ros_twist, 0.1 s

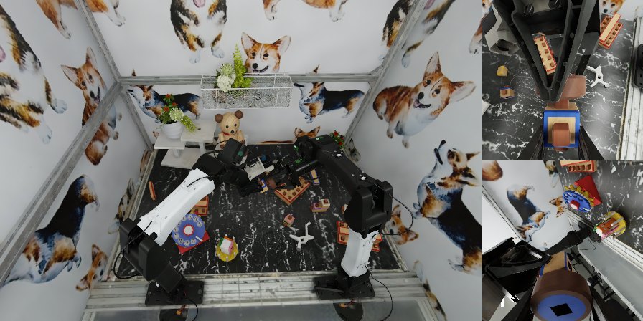R 293 -51 272, -30 89 -34, -30 -42 -86, 51. L 278 0 274, 18 -65 -73, -95 -31 4, 31. Camera -130 71 884, 65 -2 -76, -3 -100 0

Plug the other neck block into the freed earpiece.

right_twist: {linear: {x: 0.000, y: 0.000, z: 0.000}, angular: {x: 0.00, y: 0.00, z: 0.00}}
right_gripper: {position: 0.009}
left_twist: {linear: {x: -0.003, y: -0.003, z: 0.000}, angular: {x: 0.00, y: 0.00, z: 0.00}}
left_gripper: {position: 0.000}
